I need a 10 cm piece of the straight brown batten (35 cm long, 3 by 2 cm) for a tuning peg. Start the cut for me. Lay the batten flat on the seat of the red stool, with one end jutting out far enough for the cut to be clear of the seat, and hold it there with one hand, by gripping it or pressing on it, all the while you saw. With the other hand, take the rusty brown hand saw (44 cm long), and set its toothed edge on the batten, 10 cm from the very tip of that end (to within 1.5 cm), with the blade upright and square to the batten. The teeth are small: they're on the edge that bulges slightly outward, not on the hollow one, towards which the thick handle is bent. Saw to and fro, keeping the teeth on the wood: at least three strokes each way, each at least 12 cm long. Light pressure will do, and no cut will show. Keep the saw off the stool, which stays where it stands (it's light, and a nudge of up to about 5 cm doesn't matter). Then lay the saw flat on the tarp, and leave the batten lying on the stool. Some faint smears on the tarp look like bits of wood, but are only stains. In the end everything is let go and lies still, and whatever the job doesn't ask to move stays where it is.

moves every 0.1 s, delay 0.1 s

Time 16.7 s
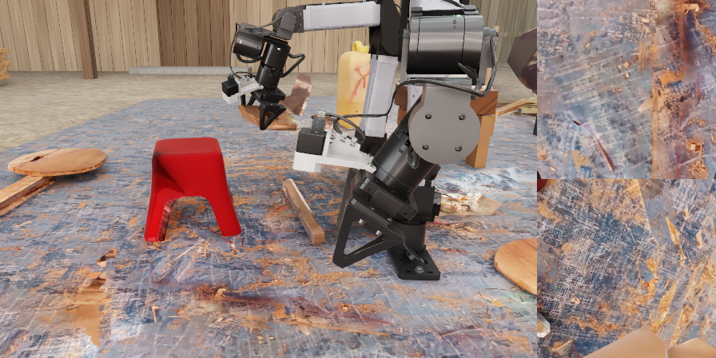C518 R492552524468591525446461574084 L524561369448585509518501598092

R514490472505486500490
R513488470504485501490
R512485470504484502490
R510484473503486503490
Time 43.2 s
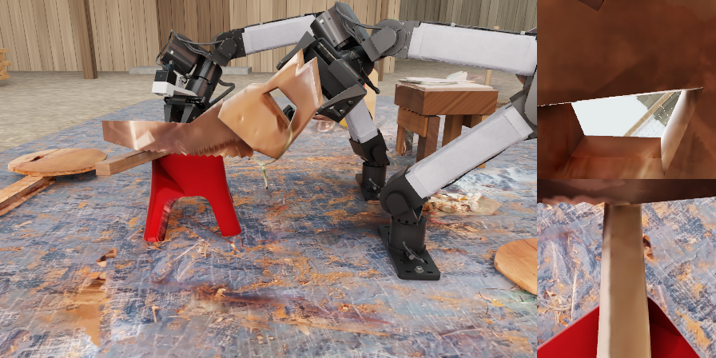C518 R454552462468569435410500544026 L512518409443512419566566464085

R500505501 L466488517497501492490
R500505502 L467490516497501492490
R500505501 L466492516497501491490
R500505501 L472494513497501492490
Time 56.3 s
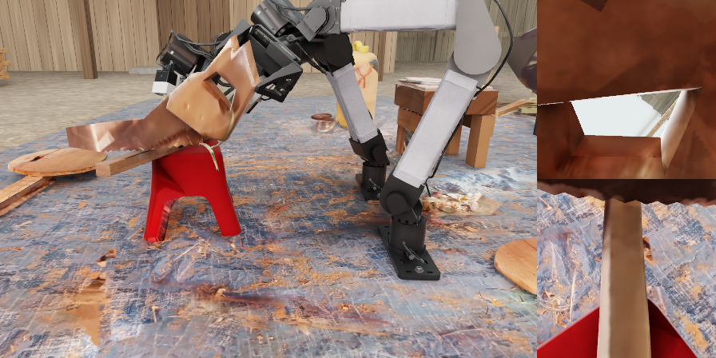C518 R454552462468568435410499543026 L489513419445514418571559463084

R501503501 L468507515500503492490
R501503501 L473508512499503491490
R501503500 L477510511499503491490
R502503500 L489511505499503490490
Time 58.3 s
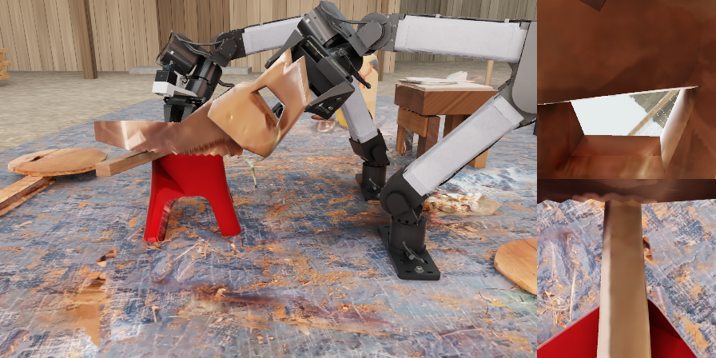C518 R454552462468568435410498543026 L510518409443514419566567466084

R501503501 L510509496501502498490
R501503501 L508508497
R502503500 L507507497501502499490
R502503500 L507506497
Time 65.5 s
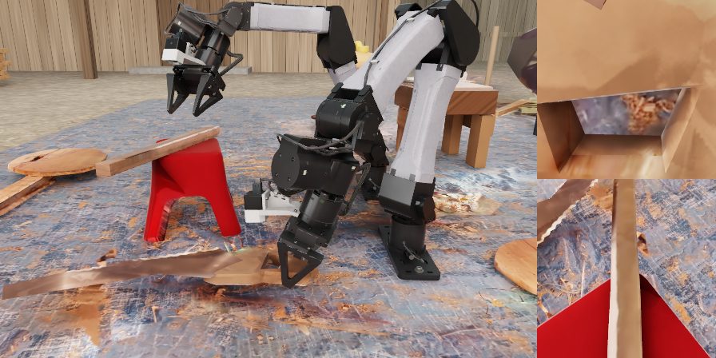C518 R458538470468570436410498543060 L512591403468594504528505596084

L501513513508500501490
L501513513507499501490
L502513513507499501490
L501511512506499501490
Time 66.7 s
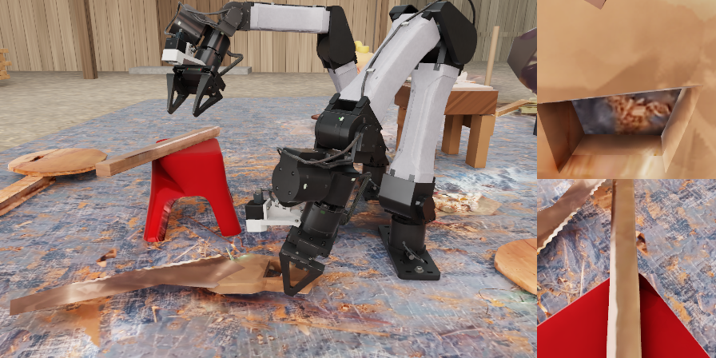C518 R458538470468570436410498543060 L513595405468594508527501596084

L503502505
L502501503
L502501502
L502500502
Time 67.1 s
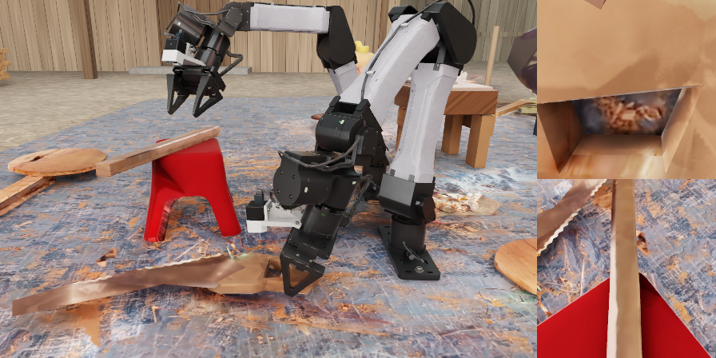C518 R458538470468570436410499544060 L513596406467594510526499597084

L502500502
L502500501
L502500501
L502500501
L502500501
L502500501
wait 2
L501500500500500500514
L501500500500500500509
L504499499500500500509
L508498497
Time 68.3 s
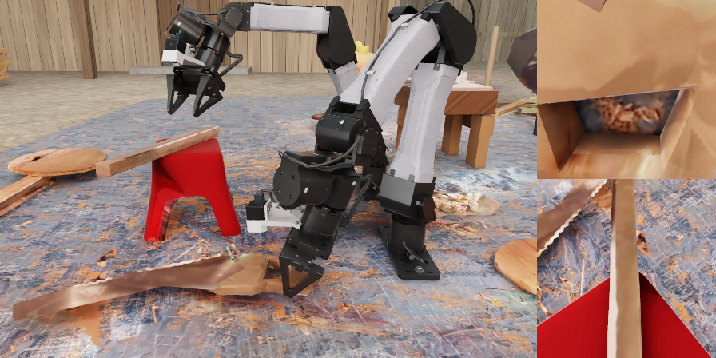C518 R458538470468570436410499544060 L513596406467594511526498596091

L515497496
L521495495
L522485496
L521477499
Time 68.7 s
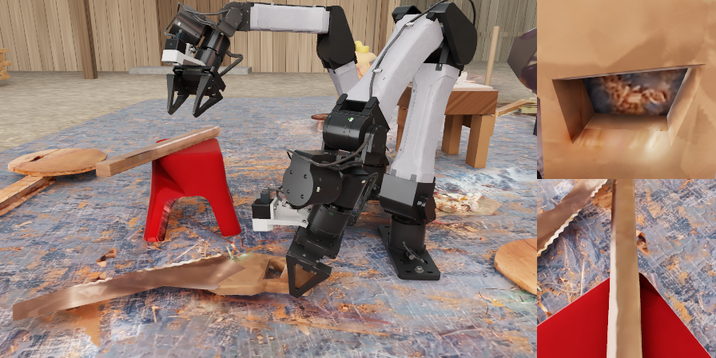C518 R458538470468570436410499544060 L516594405466593510525499597091

L518467500500502498500
L514458498
L512461498
L513468501501502497500
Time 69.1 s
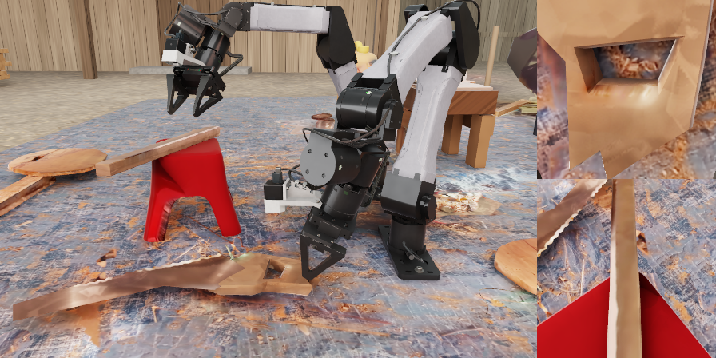C518 R458538470468570436410499544060 L520585403465593509525501597091

L512482504502502497500
L509490504502501497500
L506494503
L504494500
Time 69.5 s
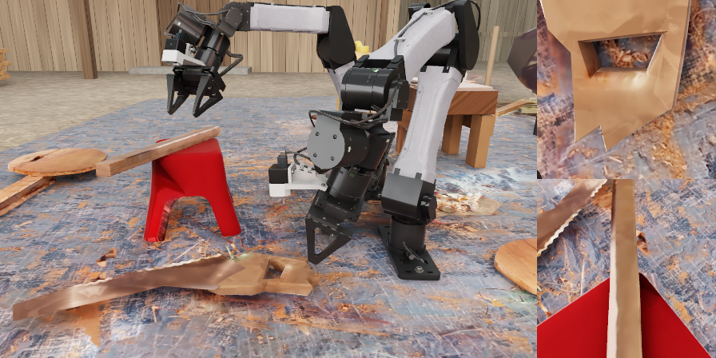C518 R458538470468570436410499544060 L522580404467594511526498596091

L502494498
L501494498
L500494497
L501496498
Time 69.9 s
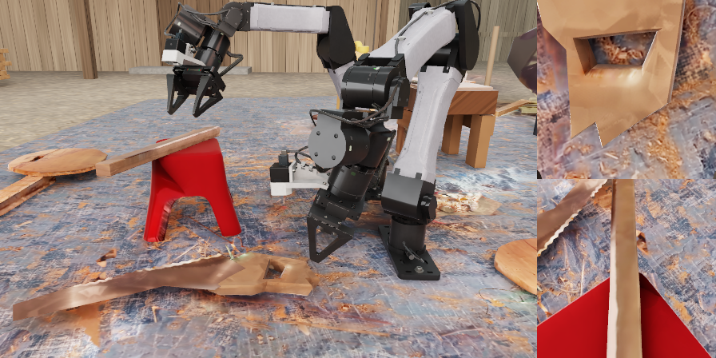C518 R458538470468570436410499544060 L523579404468594511526497596091

L501499498
hold
hold
hold
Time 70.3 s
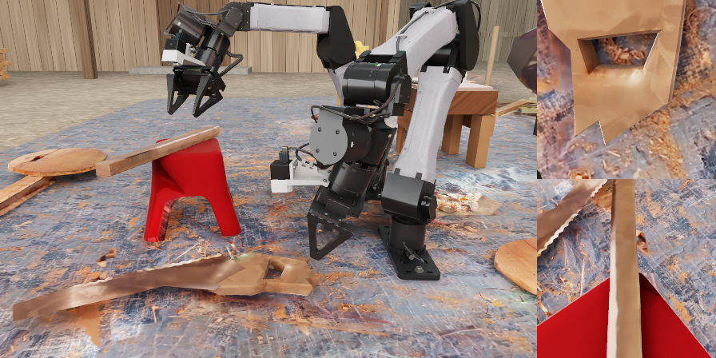C518 R458538470468570436410499544060 L523578404467594511527498596091

hold
hold
hold
hold
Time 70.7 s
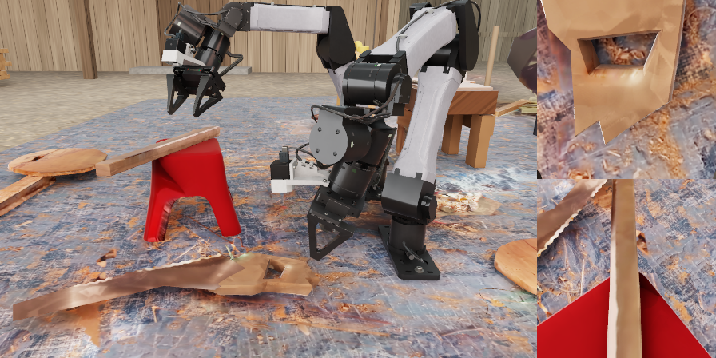C518 R458538470468570436410499544060 L523578404467594511527498596091

hold
hold
hold
hold
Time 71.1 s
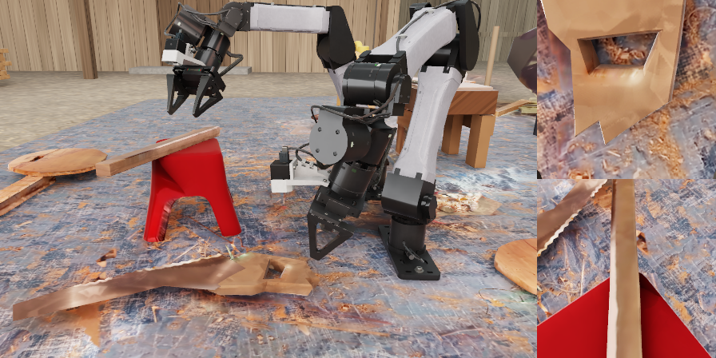C518 R458538470468570436410499544060 L523578404467594511527498596091

hold
hold
hold
hold
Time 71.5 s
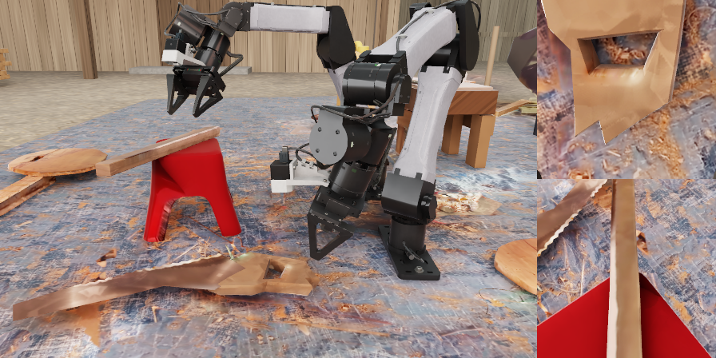C518 R458538470468570436410499544060 L523578404467594511527498596091

done
